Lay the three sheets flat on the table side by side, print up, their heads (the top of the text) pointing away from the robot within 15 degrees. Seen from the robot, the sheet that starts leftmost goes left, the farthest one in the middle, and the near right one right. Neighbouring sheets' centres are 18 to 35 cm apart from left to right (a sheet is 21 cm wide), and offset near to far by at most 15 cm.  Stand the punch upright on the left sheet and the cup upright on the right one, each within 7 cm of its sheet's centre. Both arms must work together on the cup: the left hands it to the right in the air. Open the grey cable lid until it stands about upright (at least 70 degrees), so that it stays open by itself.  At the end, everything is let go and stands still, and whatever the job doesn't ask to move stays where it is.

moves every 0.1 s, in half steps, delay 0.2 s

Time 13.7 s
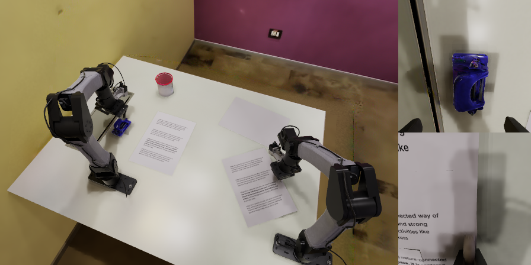C558 R588731337501600496598500522009 L408712405501600504592501462080

R532482462506564499491 L497498490490502501500
R529486466506564499491 L497500490492502501500
R526488471506560499491 L499500492
R521490481506548499491 L499500494
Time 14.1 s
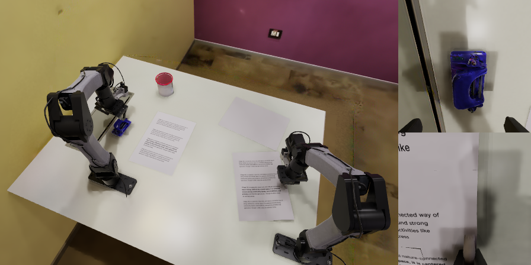C558 R592731331500600496600499494009 L408712404501600501592500460080

R516492484506542499491
R516494488506540499491
R516494486506540499491
R516492490506536499491
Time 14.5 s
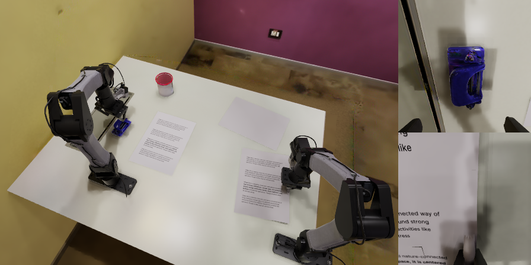C558 R594732327500600496597499475009 L408712403501600499591499460080

R511496493506526499491
R508500497506518499491
R508500499506512501491
R508496501506510501491
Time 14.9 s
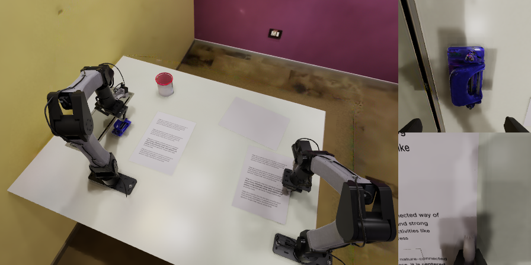C558 R595733326500600496593498464009 L408712403501600499591499460080

R508494501506510501491
R508494501504510499491
R508494499504510499491
R508494499504508501491
R508494501504508501491
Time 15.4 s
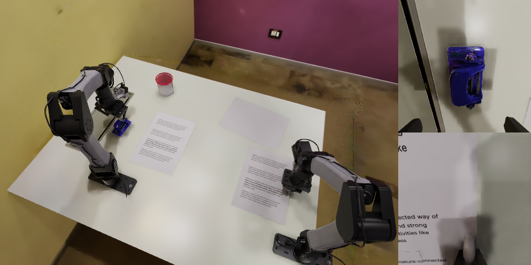C558 R595733326500600497593499463009 L408712403501600499591499460080

R506496501
R500496500
R498496498
R498496498
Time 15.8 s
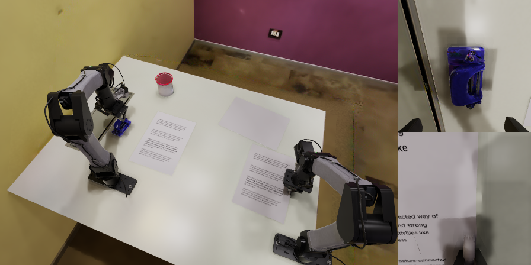C558 R596733326500600498591499460009 L408712403501600499591499460080

hold
hold
hold
hold
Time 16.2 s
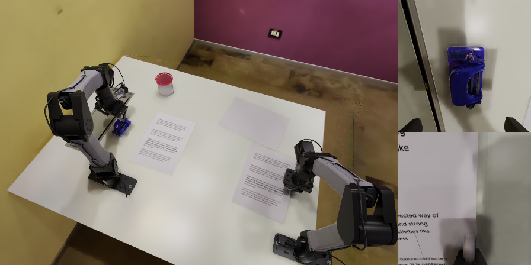C558 R596733326500600499591500460009 L408712403501600499591499460080

R498500498500498500521
R498500498498498500521
R498500498498498500517
hold
hold
